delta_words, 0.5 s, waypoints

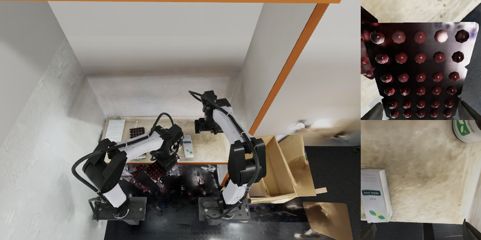R 139 808 488, 1 99 17, 100 -2 5, 91. L -73 886 360, -2 100 -3, 70 -1 -71, 77. Camera 1310, 0 82 57, 100 -1 0

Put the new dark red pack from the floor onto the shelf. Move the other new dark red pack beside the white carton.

R right 2 up 8 near 5 tipaway 1 ccw 2 tipleft 1 open 1 L left 11 up 8 away 72 tipaway 1 ccw 26 close 11
